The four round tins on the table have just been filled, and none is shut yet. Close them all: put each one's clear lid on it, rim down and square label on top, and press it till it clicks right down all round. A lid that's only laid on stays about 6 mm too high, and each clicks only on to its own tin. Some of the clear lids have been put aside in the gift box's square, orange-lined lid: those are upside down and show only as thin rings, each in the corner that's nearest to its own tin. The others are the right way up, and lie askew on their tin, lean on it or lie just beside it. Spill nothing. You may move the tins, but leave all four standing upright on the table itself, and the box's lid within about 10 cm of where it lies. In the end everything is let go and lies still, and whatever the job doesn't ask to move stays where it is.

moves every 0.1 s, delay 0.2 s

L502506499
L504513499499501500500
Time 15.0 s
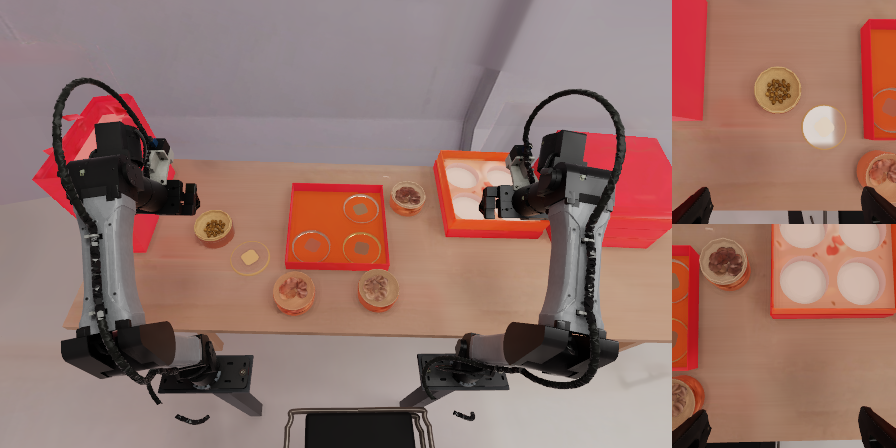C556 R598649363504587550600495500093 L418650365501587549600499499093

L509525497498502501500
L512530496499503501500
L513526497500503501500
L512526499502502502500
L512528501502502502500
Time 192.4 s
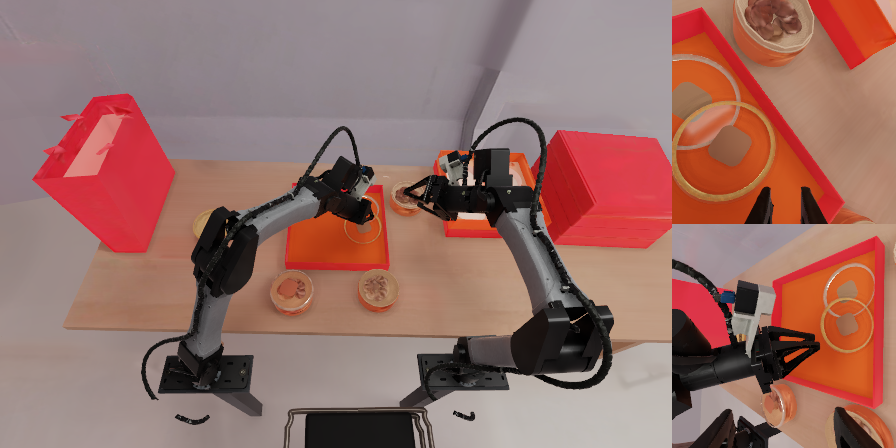C556 R552660376434559547568573504063 L531696391558577527573466440020

R503507495496501499500 L504524494511503530500
R503507495496501499500 L502527494510503530500
R503507495496501499500 L496524496506502523500
R503507495495501499500 L491520498503501516500
R502507495496501499500 L488515500500500511500
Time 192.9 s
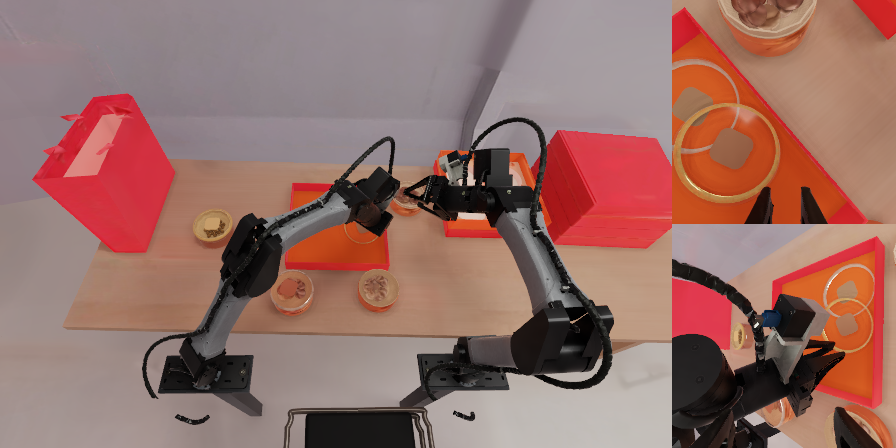C556 R552660376434559547568573505063 L538701388535586536575497434020

R501504497 L492512501500500507500
R501503498 L494511500499500505500
R500503498 L496510500499500504500
R500503498 L497510500499500504500
R501503498 L497510500499500504500
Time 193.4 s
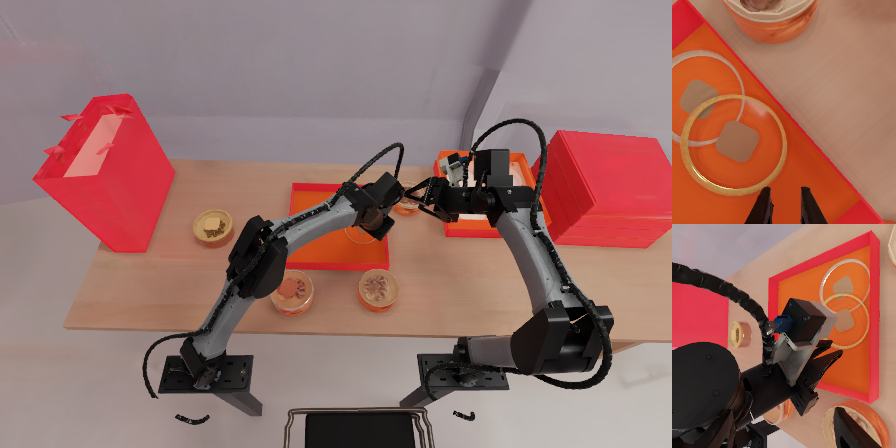C556 R553661375435560546569572503063 L536702387528588538575505434020

R500503498 L497510500499500504500
R500503498 L497510500499500504500
R500503498 L497510500498500504500
R500503498 L497510500498500504500
R500503498 L497510500498500504500
R500503498 L498511500499501503500
R500502498 L499511500499501503500
R500502499 L499511500499501503500
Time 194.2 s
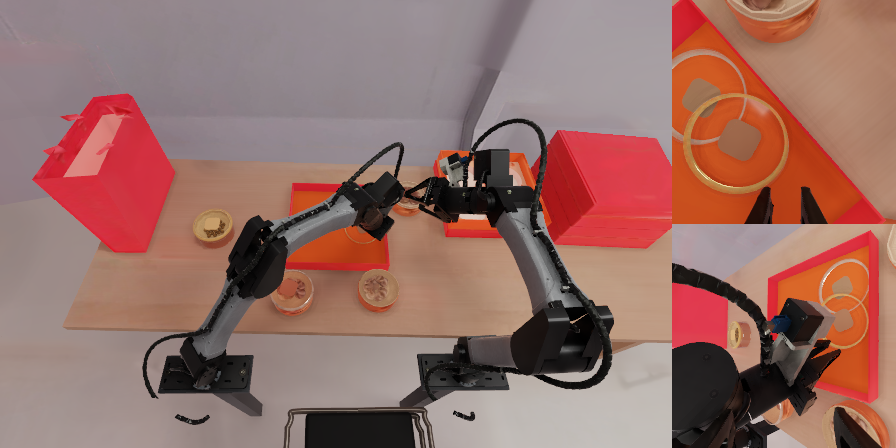C556 R553661375435561546569572502063 L536702387527588538575505434020

L499511499499500503500
L499511500499500503500
L498511500499500503500
L498511501499500503500
L498511500499500503500
L498511500499500503500
L498511500499500503500
L498511501499500503500
L498511500499500503500
L498511500499500503500
L498511500498500503500
L498511500498500503500
L498511500498500503500
L499510499499500503500
L499509499
L499508500
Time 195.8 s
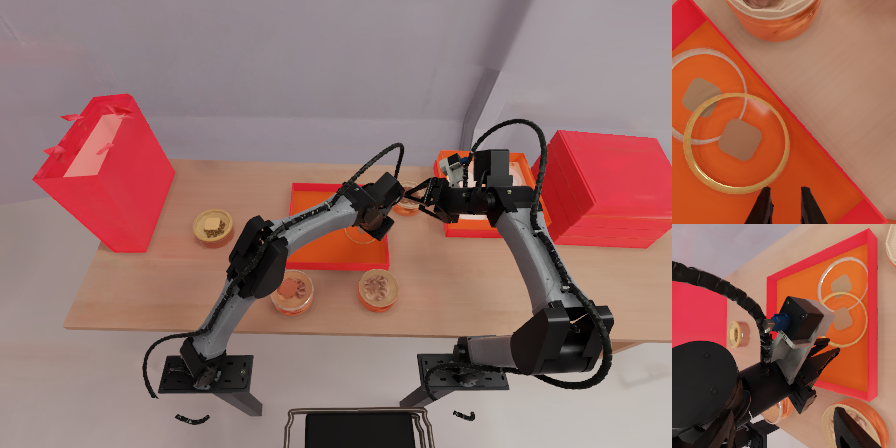C556 R553662375435561546569572502063 L536703388527589538575506434020

L499505500
L499505500
L499505500
L499505501
L499505500
L499504500
L499502500
L499502501
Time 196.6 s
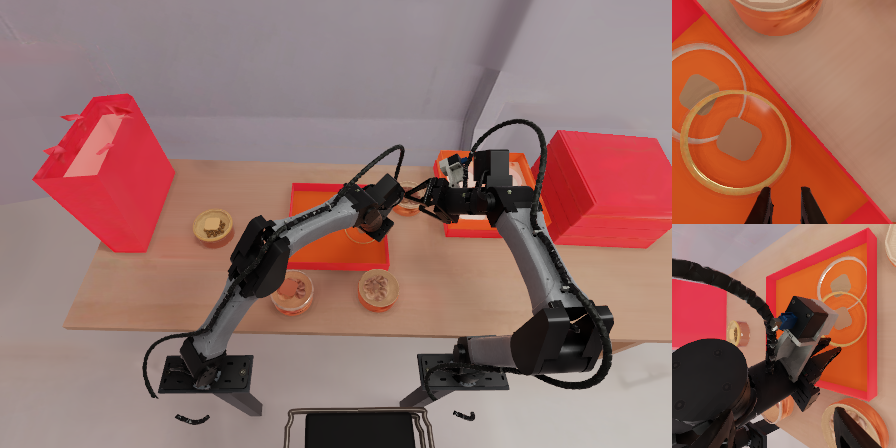C556 R553662375435561546569572502063 L535705388525589537575506434020

hold
hold
hold
hold
hold
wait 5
